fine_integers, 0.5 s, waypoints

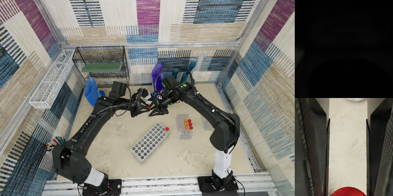R 314 41 245, -18 80 -58, 98 21 -2, 35. L 314 53 285, 16 -85 -51, -98 -20 2, 20. Camera -107 58 887, 63 -1 -78, -3 -100 -1
31425,4061,24468,-14469,-17687,-7233,3478,31388,5335,28542,17743,-14371,9967,2034

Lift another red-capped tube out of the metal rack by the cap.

31660,4118,24299,-14666,-17759,-7304,944,31405,5315,28494,17747,-14384,9971,3404
